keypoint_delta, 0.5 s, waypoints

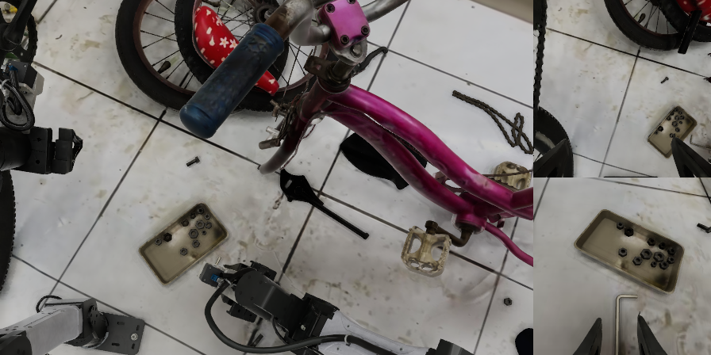R -78 897 99, -64 65 41, 42 -14 89, 30. L -341 656 281, 9 87 48, 99 -2 -16, 92. Camera 963, 0 95 32, 100 0 0

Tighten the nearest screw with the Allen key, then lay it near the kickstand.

R500519508501500502497502495
